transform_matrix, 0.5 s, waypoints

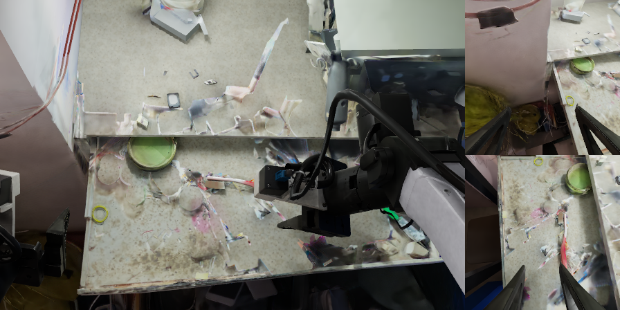R 305 -137 68, 4 57 -82, 100 -7 0, 47. L 296 211 93, 80 -16 -58, -19 -98 0, 90. Camera 147 3 718, 34 -10 -93, -3 -100 9
right matrix: 0.054 0.998 0.040 0.305 0.819 -0.068 0.569 -0.137 0.571 0.002 -0.821 0.068; gripper: 0.047
left matrix: 0.573 -0.190 0.797 0.296 -0.108 -0.982 -0.156 0.211 0.812 0.003 -0.583 0.093; gripper: 0.090

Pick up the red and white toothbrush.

right matrix: 0.190 0.977 0.101 0.333 0.803 -0.214 0.556 -0.131 0.565 -0.024 -0.825 0.063; gripper: 0.042
left gripper: 0.091
